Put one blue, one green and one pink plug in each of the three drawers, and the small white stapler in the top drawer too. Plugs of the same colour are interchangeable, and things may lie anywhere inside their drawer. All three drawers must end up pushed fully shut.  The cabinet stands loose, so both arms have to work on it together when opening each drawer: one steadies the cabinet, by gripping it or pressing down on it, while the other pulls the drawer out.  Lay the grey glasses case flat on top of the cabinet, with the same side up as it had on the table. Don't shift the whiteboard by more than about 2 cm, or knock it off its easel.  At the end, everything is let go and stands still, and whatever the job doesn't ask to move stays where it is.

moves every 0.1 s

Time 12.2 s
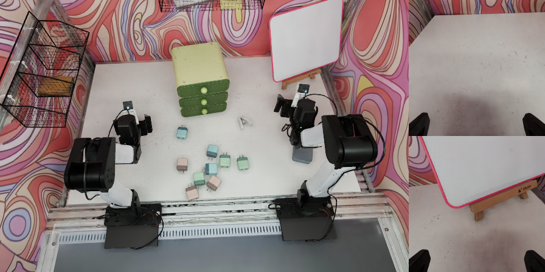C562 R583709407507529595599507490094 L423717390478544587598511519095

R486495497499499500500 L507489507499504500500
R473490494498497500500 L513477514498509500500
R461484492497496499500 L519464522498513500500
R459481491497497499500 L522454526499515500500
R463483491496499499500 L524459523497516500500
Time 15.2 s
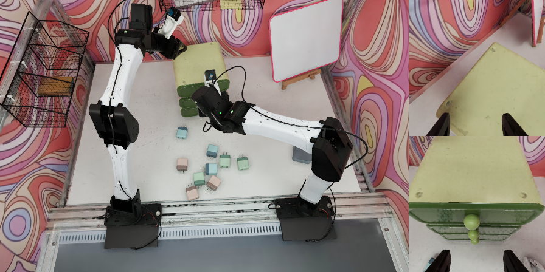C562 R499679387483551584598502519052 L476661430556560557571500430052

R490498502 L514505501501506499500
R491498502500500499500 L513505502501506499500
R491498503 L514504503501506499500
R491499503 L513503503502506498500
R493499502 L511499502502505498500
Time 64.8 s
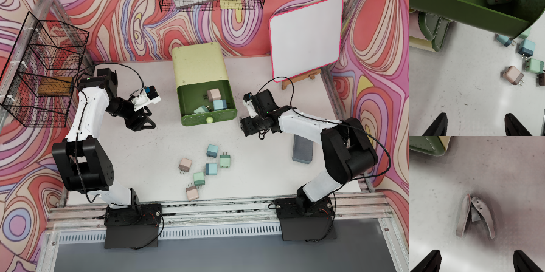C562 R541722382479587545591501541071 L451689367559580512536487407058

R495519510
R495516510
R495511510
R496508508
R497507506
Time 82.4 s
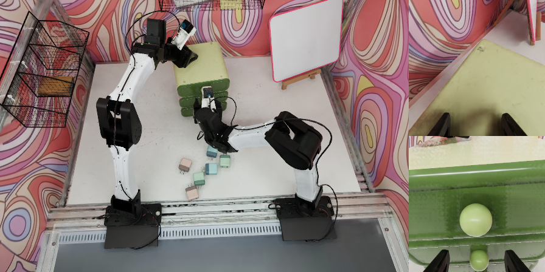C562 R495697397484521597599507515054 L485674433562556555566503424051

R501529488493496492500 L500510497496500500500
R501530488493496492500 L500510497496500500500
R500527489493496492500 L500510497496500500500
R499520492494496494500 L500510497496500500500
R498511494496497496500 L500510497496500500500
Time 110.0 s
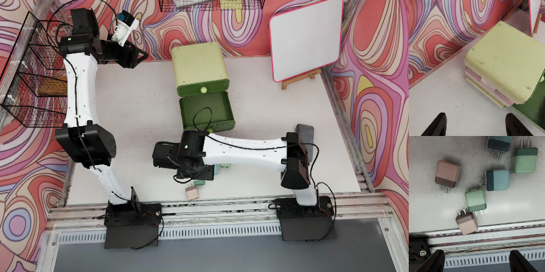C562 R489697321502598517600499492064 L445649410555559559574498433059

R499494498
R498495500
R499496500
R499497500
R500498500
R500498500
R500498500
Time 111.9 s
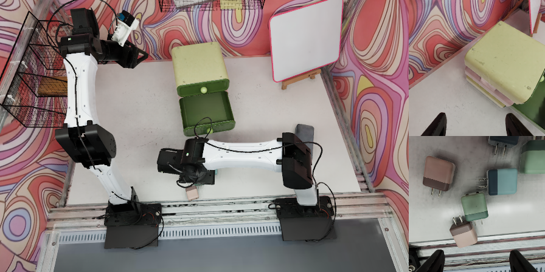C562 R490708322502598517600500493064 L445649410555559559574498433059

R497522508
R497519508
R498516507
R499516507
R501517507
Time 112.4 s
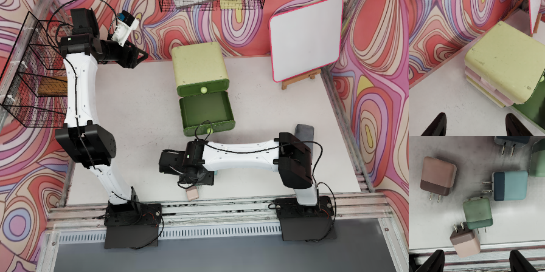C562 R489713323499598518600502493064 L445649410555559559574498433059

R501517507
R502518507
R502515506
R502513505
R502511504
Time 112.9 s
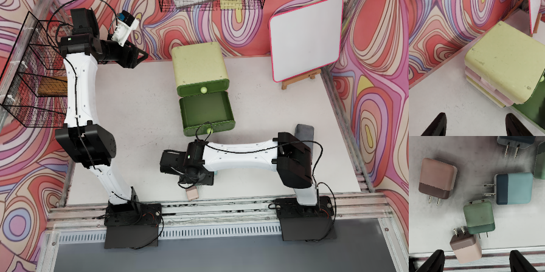C562 R488715323498598518600503493064 L445649410555559559574498433059

R503511504
R503511504
R503511504
R503510504
R503509503
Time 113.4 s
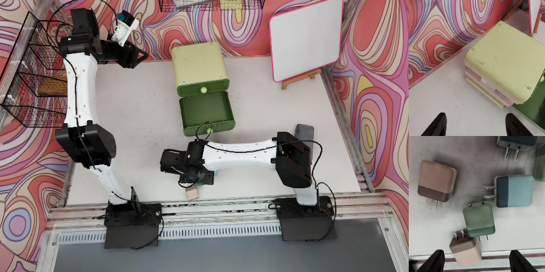C562 R489716324499598518600503493064 L445649410555559559574498433059

R502508501
R502504500
hold
hold
hold
R500510502
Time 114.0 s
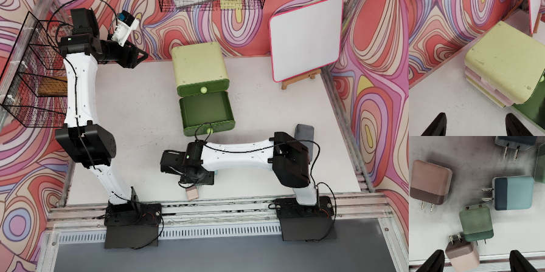C562 R489718324500598518600501493064 L445649410555559559574498433059

R500519504
R500524505
R498523506
R496518506
R495513505
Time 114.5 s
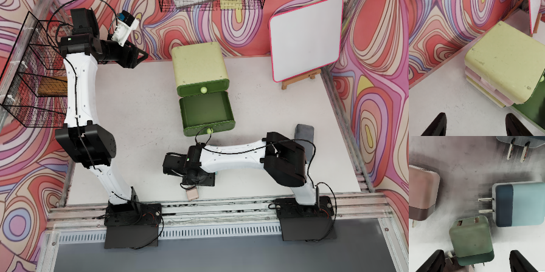C562 R490726326502598518600500493064 L445649410555559559574498433059

R496508503
R497508503
R498508502
R499510503
R499510503
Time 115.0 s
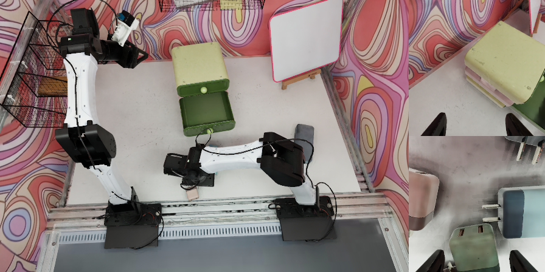C562 R490729326500598518600501493064 L445649410555559559574498433059

R499509503
R499506502
R499503501
hold
hold
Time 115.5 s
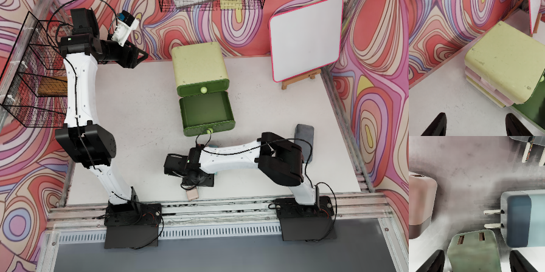C562 R489731327500598518600501493064 L445649410555559559574498433059

hold
hold
R500501501500501500461
R500501500500501500461
R500501500500501500480
R500500500500501500485
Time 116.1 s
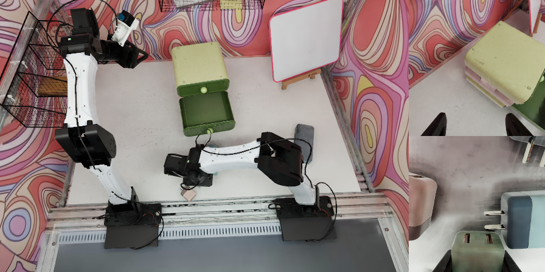C562 R489731327500598518600501493041 L445649410555559559574498433059

R500500500500501500485
R500500500499500500485
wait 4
R500485500
R500470500
R499453504501495500490
R497440508502488501490
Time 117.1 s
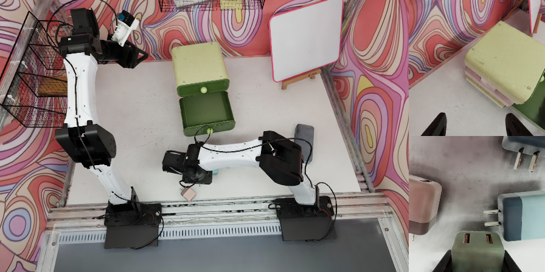C562 R489727328502598517600499494041 L445649410555559559574498433059

R498437514503481500490
R501436519504475500490
R503441522505472499490
R505446522505469498490
R504449522506468498490
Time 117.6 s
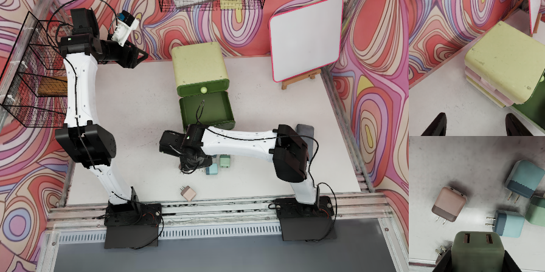C562 R488710336498598520598498520041 L445649410555559559574498433059

R502449523506467499490
R501449523506467499490
R500449524506467500490
R500452525507467500490
R501458524507467499490
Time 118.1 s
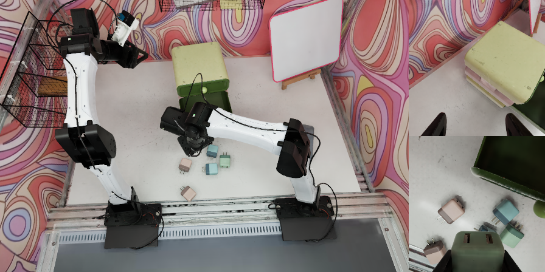C562 R487697347492597523584494553041 L445649410555559559574498433059

R500462525506467499490
R498466526506467499490
R496472527505467499490
R495480527504466498490
R494487526503466497490
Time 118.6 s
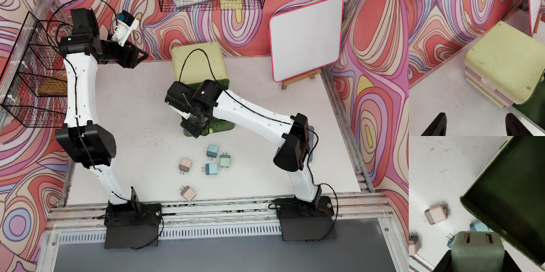C562 R488687360487596526561487578041 L445649410555559559574498433059

R493489527504466498490
R492490526504466499490
R491492526504465500490
R489496525503465501490
R488500524503465501490
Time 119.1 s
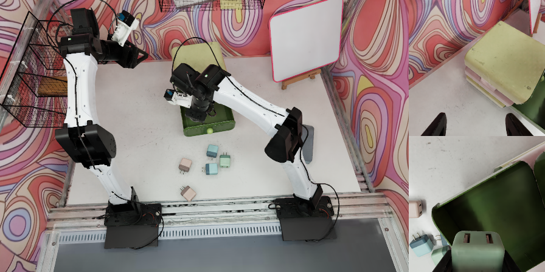C562 R489688373483596524529482594041 L445649410555559559574498433059

R486508521503465501490
R483514520503465502490
R481520516503468502490
R480522512503472503490
R481521508503476504490
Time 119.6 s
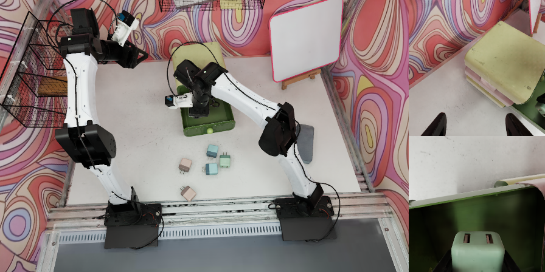C562 R488698381481596518495480598041 L445649410555559559574498433059

R483514504502482504490
R482510504502488505490
R482508503501492506490
R484508502501495506490
R486509500500496505490
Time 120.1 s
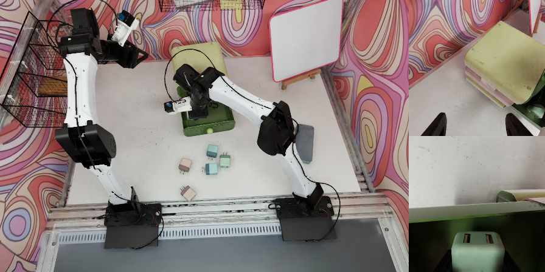C562 R485704383479596517485479597041 L445649410555559559574498433059

R487508500500497505490
R486506501500497505490
R487505500500497505490
R487505500500497505490
R488504499500497505490
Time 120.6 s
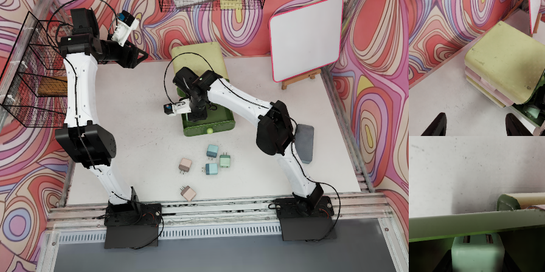C562 R484708384479596518485479597041 L445649410555559559574498433059

R488501498499497505490
R489499498499497505490
R489498498499497505490
R490496498500498505490
R490495498500498505490
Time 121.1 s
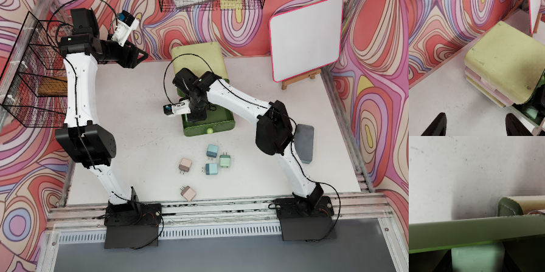C562 R483709384477596517484479597041 L445649410555559559574498433059

R491496498500498504490
R494496498500498503490
R496497498
R498497498
R499498498
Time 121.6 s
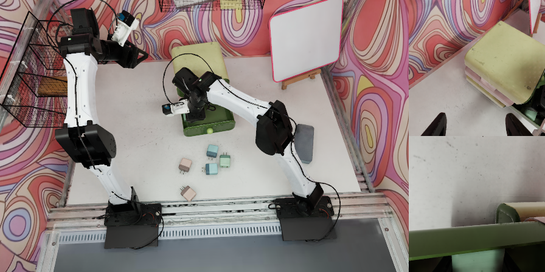C562 R482709384474595516483479596041 L445649410555559559574498433059

R501498499
R501497500
R501496500
R500496500
R500496500
R500496500
R501496500
R500496500
R500496500500500500514
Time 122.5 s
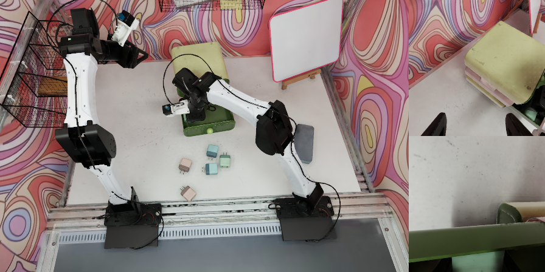C562 R482709384475595516483479596042 L445649410555559559574498433059

R500496500500500500511
R500496500500500500508
R500496501
R500496501
R500497501
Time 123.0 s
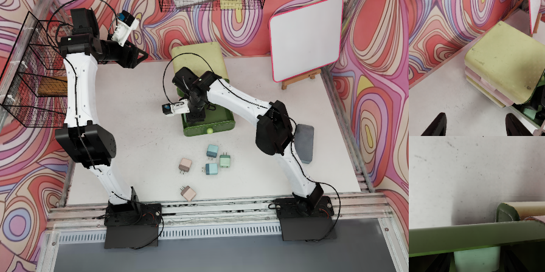C562 R482708384474595516483479596052 L445649410555559559574498433059

R504486497
R508473494
R510458492503495499500
R511449490505490497500
R514452485506484494500
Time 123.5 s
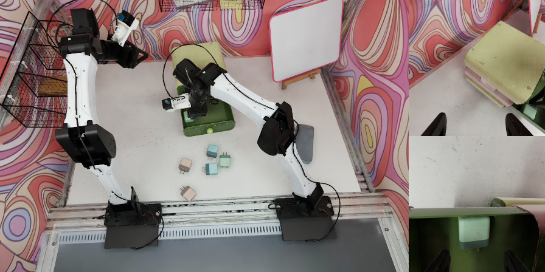C562 R483698383473595517480477595052 L445649410555559559574498433059

R517461481506480490500
R520478472505477485500
R519488467505476483500
R518495465505476483500
R518499466505476483500
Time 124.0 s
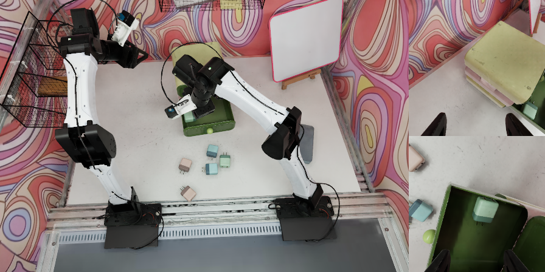C562 R488684372478596519451472583052 L445649410555559559574498433059

R517505468504476483508
R516509470505476483508
R515514471505476482510
R515516472505477482506
R513518475505477483506
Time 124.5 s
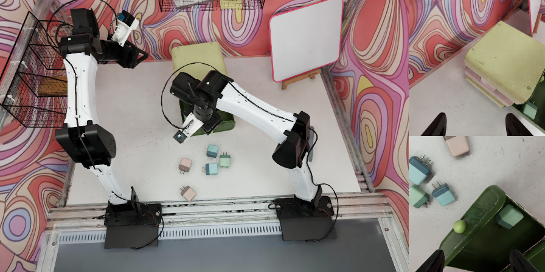C562 R494685360490598520424480562065 L445649410555559559574498433059

R513520477506477484500
R512525482506477484500
R511529485506477484500
R509534491506477484500
R509539494506477484500
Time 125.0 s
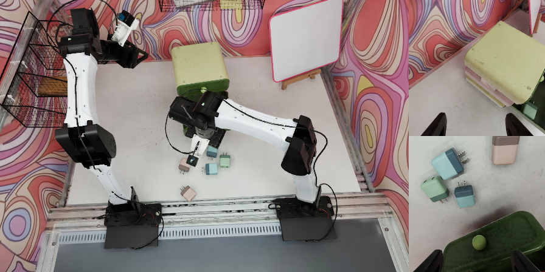C562 R498695351502597522407493537067 L445649410555559559574498433059

R509543498506477484500
R508541500506479485500
R505532502506483489500
R504527505505487492500
R504526507504491493500
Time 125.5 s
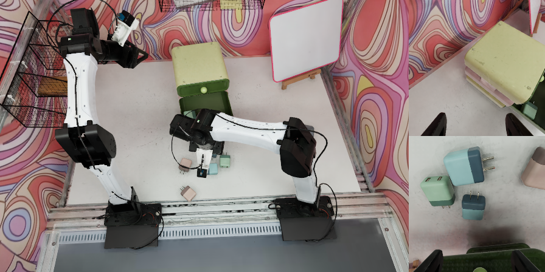C562 R500707350509596528401504517067 L445649410555559559574498433059

R505525506503493493500
R506524506503494494500
R507524505502495493500
R508523504501496493500
R508521504501497493500
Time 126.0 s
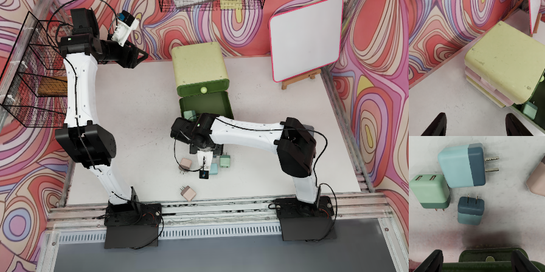C562 R500711351508595531401505510067 L445649410555559559574498433059

R509523503501497493500
R510525502501497492500
R510524502500498492500
R509520502500499492500
R510519502500499492500
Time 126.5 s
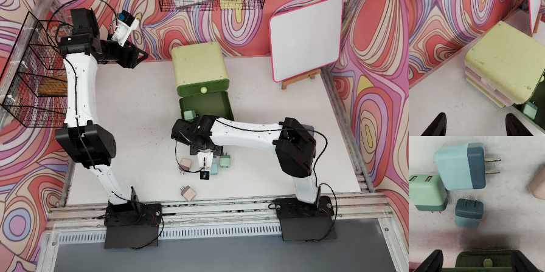C562 R499713352507595532400505508067 L445649410555559559574498433059

R510518501500499492500
R510518501500499492500
R511518501500500492500
R511518501500500492500
R510516500499500493500
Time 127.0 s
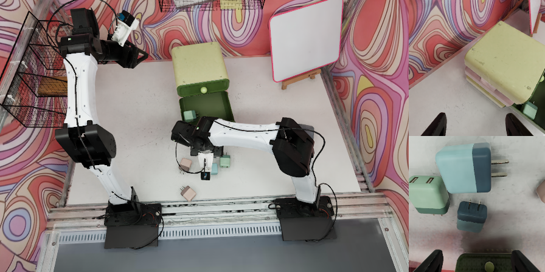C562 R501716352511594532401509508067 L445649410555559559574498433059

R507510500500500496500
R503503500
hold
hold
hold
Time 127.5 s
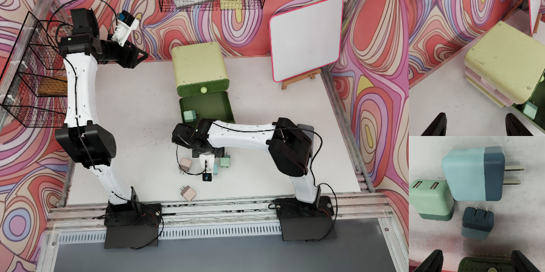C562 R502718352514594532401512508067 L445649410555559559574498433059

hold
R501508505
R503516508
R504522510
R503521510
R500519509
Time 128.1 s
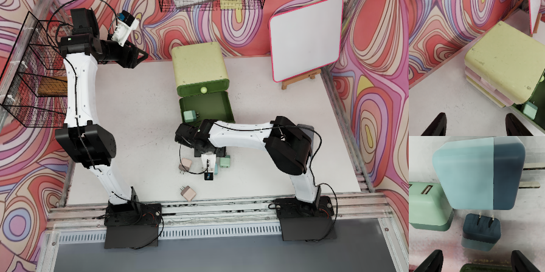C562 R504723355514594532401512508067 L445649410555559559574498433059

R499516507
R499511505
R500510504
R501510504
R502512504
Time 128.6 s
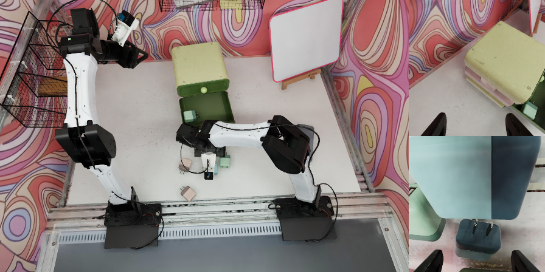C562 R503727357512594533401510508067 L445649410555559559574498433059

R503513504
R502513504
R501509502
R500507501
R501505500
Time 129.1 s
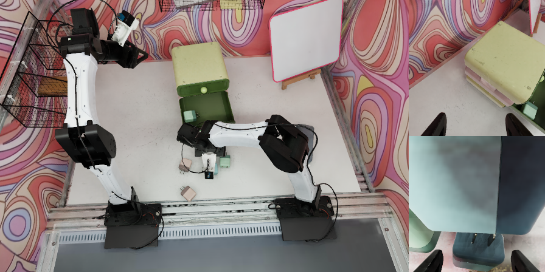C562 R504729358512594533401510508067 L445649410555559559574498433059

R501505500
R502505500
R502504500
R502504499
R501503499
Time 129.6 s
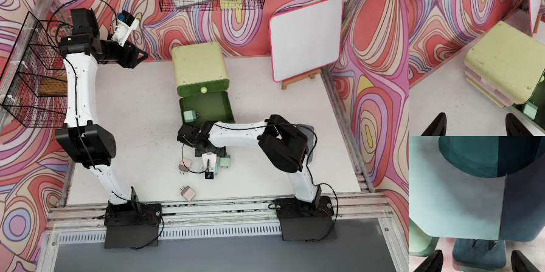C562 R504730358513594533401511508067 L445649410555559559574498433059

hold
hold
hold
hold
R499500500499500500460
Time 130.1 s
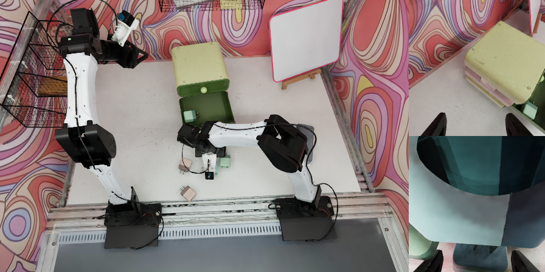C562 R504730358513594533401511508058 L445649410555559559574498433059

R500500500499500500460
R499499500499500500478
R499499500500500500485
R499499500500500500485
R500498501500500500486
R499499500
R499498500
R500499501
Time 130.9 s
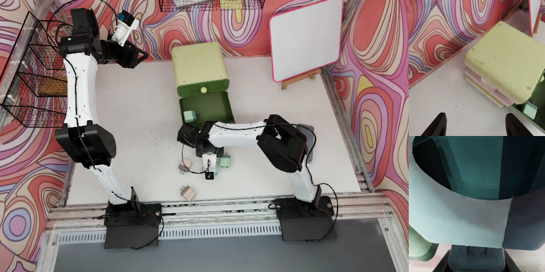C562 R504730358513594532401512508041 L445649410555559559574498433059

R500499501
R500499501
R499489499
R498479497
R497468494
R497459491
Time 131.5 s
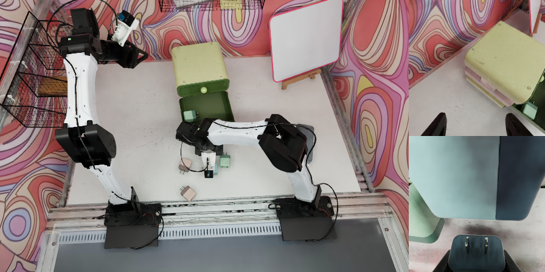C562 R504727358515594531401513508041 L445649410555559559574498433059

R499449483499502503490
R498439475499502505490
R498432476498504507490
R500429481497505508490
R503431492496506508490
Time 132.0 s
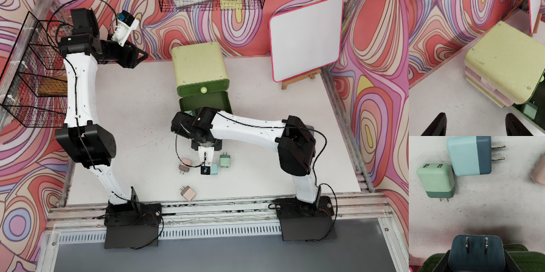C562 R501705354509595529401506510041 L445649410555559559574498433059

R507434498495506507490
R509441511495507507490
R510447522494508508490
R509466531493508506490
R506487533492506504490
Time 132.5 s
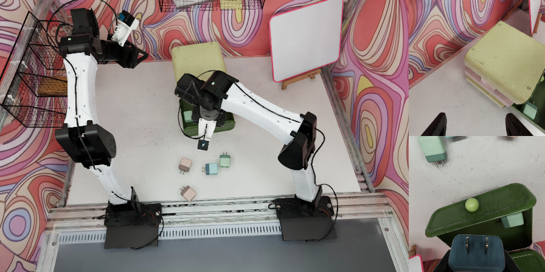C562 R501682364498597526402492521041 L445649410555559559574498433059

R503501526492503501490
R500509525492502502490
R497509528493502504490
R497508526494502505490
R498519522492503504490
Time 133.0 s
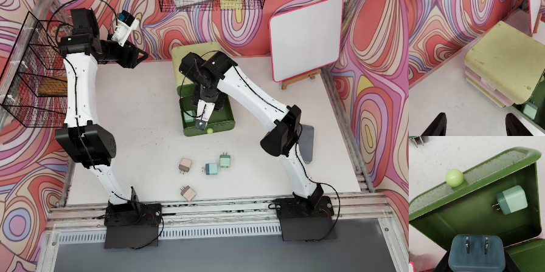C562 R500686380495598520404489527041 L445649410555559559574498433059

R499529513489504501490
R498530506488503500490
R497530501489503500490
R500526494490502499490
R502521491491502499490
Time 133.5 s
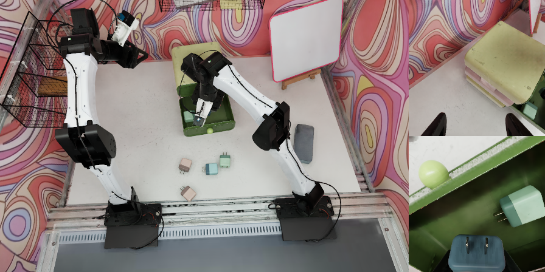C562 R499697385495599511406492532041 L445649410555559559574498433059

R499518494493502500490
R497516497496502501490
R497516500498502502490
R496515500
R495508502501502503490
